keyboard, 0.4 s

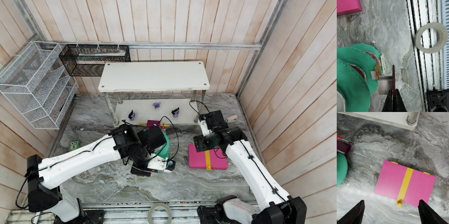R 171 698 391, -11 90 42, 96 0 27, 77. L -68 675 259, 17 99 1, -19 5 -98, 2. Camera 882, 1 78 63, 100 -1 0

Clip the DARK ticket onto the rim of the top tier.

L> d7 w7 x2
